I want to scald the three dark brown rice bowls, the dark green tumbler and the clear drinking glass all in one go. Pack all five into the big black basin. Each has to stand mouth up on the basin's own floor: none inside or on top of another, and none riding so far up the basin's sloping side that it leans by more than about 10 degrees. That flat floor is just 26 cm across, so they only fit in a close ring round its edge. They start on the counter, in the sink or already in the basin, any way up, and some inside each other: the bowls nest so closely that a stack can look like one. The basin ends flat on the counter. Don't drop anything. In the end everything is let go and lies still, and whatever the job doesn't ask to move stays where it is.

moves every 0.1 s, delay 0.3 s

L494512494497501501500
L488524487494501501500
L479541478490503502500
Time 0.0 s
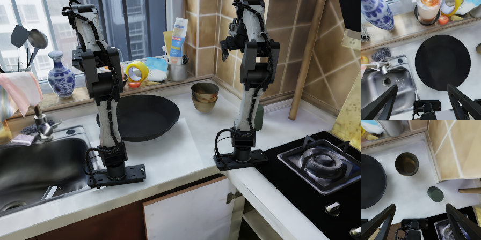C532 R550597520492588546598499519094 L415599496492588546598499519094

L473546472490504504500
L471548469490506506500
L470548470490508506500
L469549471490509507500
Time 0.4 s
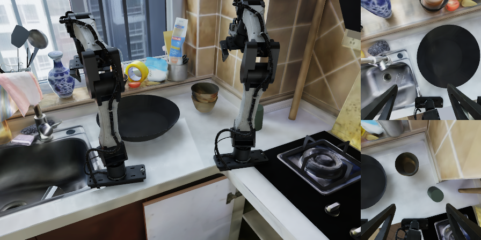C532 R550597520492588546598499519094 L410610491494593536598499520094

L467550471490510507500
L467551470489510508500
L466551469489510508500
L466553469488510507500
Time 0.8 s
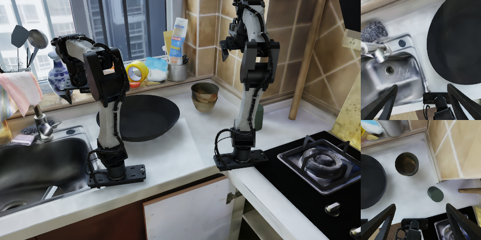C532 R550597520492588546598499519094 L401628480494597523598502518094

L465555468486509506500
L465557468486509506500
L465557467486509506500
L465557467486509506500
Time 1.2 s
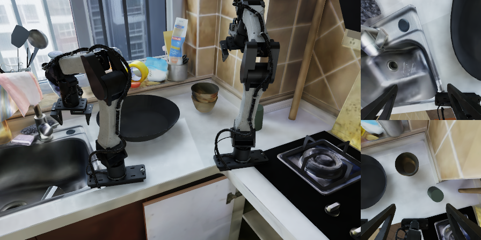C532 R550597520492588546598499519094 L393646469491599510599508512094

L464557468485509507500
L464559472485508507500
L464560474485508507500
L464561478485507507500
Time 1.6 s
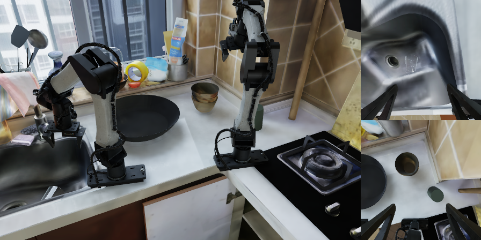C532 R550597520492588546598499519094 L384665458490599496599510505094

L464561480485506507500
L469551485488504507500
L474540488490503507500
L478519493494502507500
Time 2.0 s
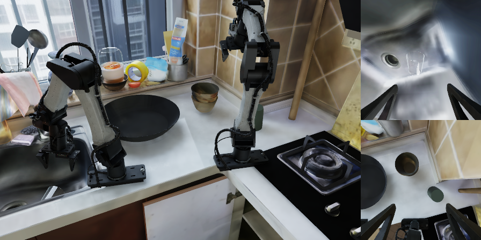C532 R550597520492588546598499519094 L375686450487597482599513498094

L483507497496502505500
L488499498497501503500
L492499497497501501500
L495500497
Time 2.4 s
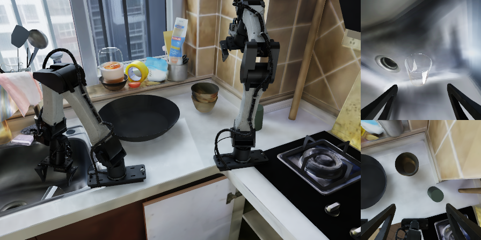C532 R550597520492588546598499519094 L370699447483595474598516494094

L497500496
L498500496
L500500497
hold
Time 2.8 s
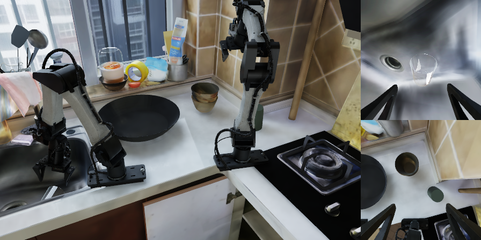C532 R550597520492588546598499519094 L368699447480594473598519493094

hold
hold
hold
hold
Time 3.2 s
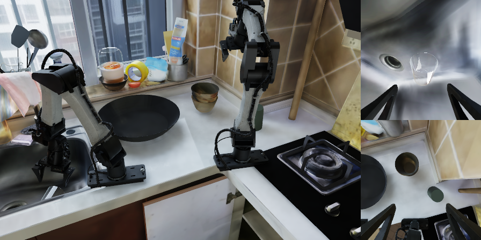C532 R550597520492588546598499519094 L368699446480594472598518492094

hold
L499500502
L499509498500499501500
L498519495499498501500
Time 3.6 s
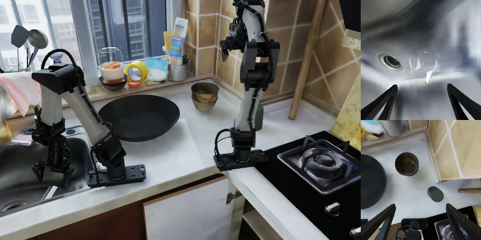C532 R550597520492588546598499519094 L368699446481594471598517492094

L496527492
L493527492
L492519493501499503500
L491515495502500503500
L492513496502500503500
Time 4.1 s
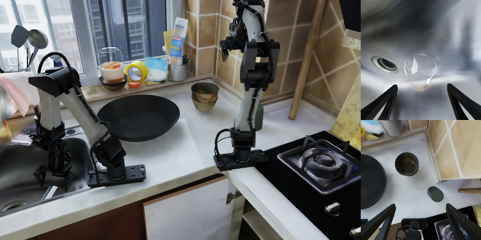C532 R550597520492588546598499519094 L369705444484594469599515493094

L495513496
L498511496
L499509497
L499508497
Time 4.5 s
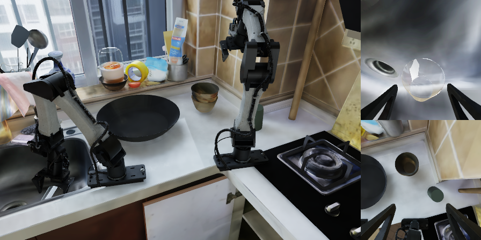C532 R550597520492588546598499519094 L366711442483594470598516494094

L499509497
L500507498
L501506498
L501506498
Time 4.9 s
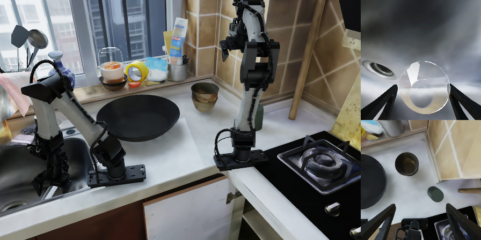C532 R550597520492588546598499519094 L365714442482594470598517494094

L502505498
L503504498
L502502498
L503501498
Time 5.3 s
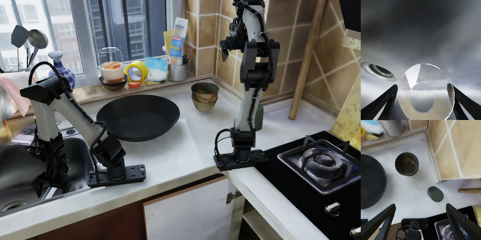C532 R550597520492588546598499519094 L365715441482594470598517494094

L503501498
L504501498
L504501498
L505502498
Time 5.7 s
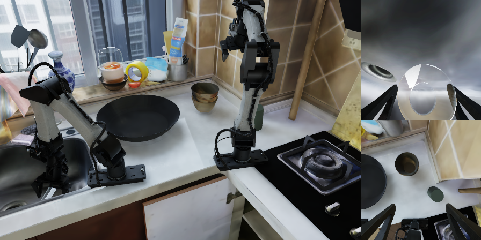C532 R550597520492588546598499519094 L364716441481594470598518494094

L507502499
L507501499
L505501500
L502500501
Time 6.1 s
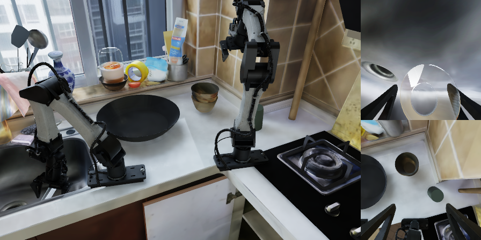C532 R550597520492588546598499519094 L364716441480593470598519494094

hold
hold
L500500501500500500492
L501500501500500500492
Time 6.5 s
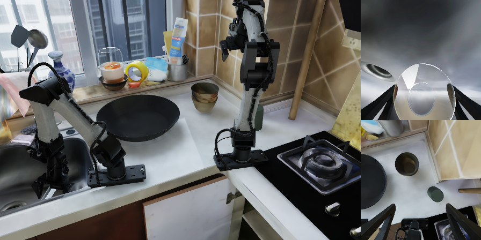C532 R550597520492588546598499519094 L365716440481594470598518494094

L501500501500500500484
L500500501500500500484
L500500500500500500484
L500500500500500500484
L500500500500500500484
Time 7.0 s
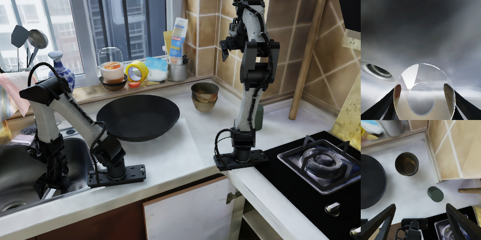C532 R550597520492588546598499519094 L365716440481594470598518494077

L500500500500500500484
L500500500500500500492
R498511508498504503492 L500487501500500500492
R496521515497509506492 L501475501501500500492
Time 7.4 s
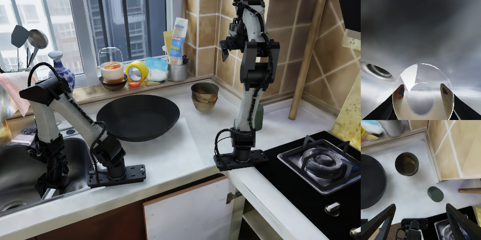C532 R550597520492588546598499519094 L365716440481594470598518494068

R493535525495515509484 L504459505505500501490
R491541532495518511488 L504445509509499502490
R489542537496521513484 L508436518514499503490
R490541539497522513487 L515435524517498502490
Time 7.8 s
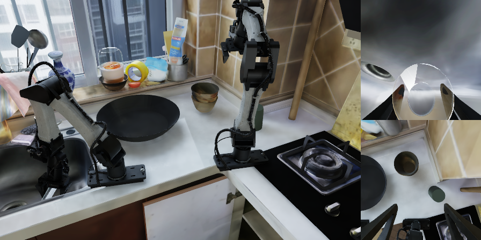C532 R550601521492589544599502515084 L366714441482594472598517494068

R489540539498523514484 L524437528519497501490
R488541539498523514487 L530440532520497499490
R486542538498523514484 L532442537521497499490
R484542538498523515487 L533443538522497499490
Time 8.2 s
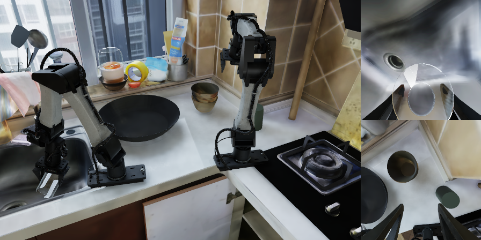C532 R547616529491592537599512496061 L367695446476596485597524497068

R485538534499521514485 L533444540522496498490
R486533529499518513491 L533445541522496498490
R489519520501513510500 L532446543522496498490
R490508513502508507500 L529443546523495499490
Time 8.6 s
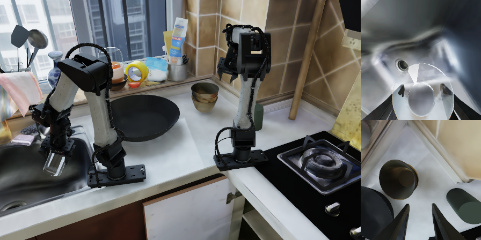C532 R545631539489594534594520474040 L374676457472596506596528502068

R492502507502504505500 L525439549524495500490
R492501504501502504500 L521434552526494501490
R493502502500501504500 L520432553527494502490
R493502501500500503500 L522432554528493502490
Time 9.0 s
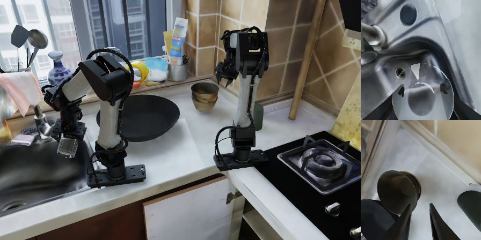C532 R544637544488593535589526462033 L386663469474594523597525507068

R495503501 L525436556529493501490
R496503500 L527438558531493501490
R498502500 L529446561533492501490
R499502500 L527449566536491503490
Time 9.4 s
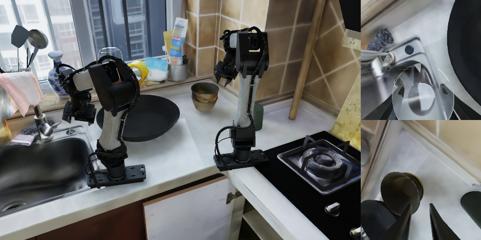C532 R542637545486592537588529461033 L395649483474587541596523513068

L526460569538490503490
L525473568539488502490
L524485567539487501490
L522489569541487500490
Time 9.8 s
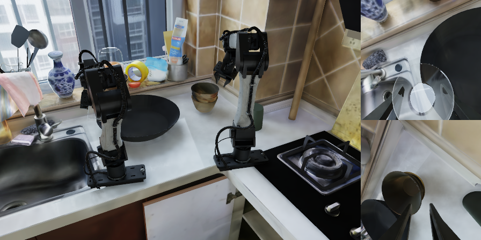C532 R542637545485592537587530462033 L410642499477578558597517515068

L520488569543487499490
L519482569546487499490
L514471563546488499490
L511463556544489498490
